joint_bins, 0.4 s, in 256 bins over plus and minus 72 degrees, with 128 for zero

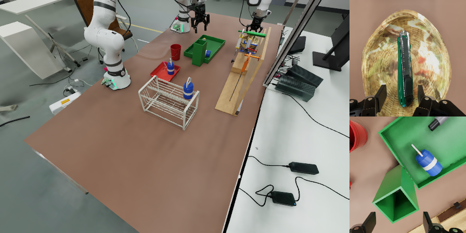R joints 94 32 -44 -88 5 114 -90, 398 32 252, 26 -14 -96, 58 81 4, 80. L joints -2 43 -4 -80 2 123 -98, 729 493 100, -1 0 -100, 100 6 -1, 54. Camera 814 -1087 757, -30 51 -80, 87 50 -1

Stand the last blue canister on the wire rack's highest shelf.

122 147 144 145 112 139 96 231 128 128 128 128 128 128 128 153
